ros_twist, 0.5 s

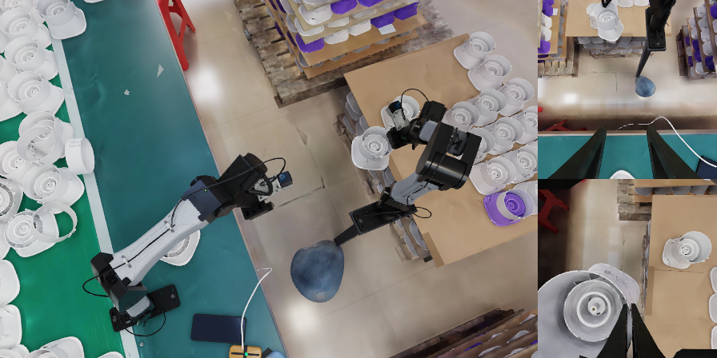R 240 -553 290, 47 5 -88, 5 -100 -3, 7. L 131 -41 521, 0 -52 -85, -100 3 -2, 53. Camera -83 36 1374, 29 -11 -95, -37 -93 0

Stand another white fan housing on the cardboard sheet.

right_twist: {linear: {x: -0.023, y: -0.103, z: -0.040}, angular: {x: 0.00, y: 0.00, z: -0.31}}
right_gripper: {position: 0.000}
left_twist: {linear: {x: 0.000, y: 0.000, z: 0.000}, angular: {x: 0.00, y: 0.00, z: 0.00}}
left_gripper: {position: 0.054}
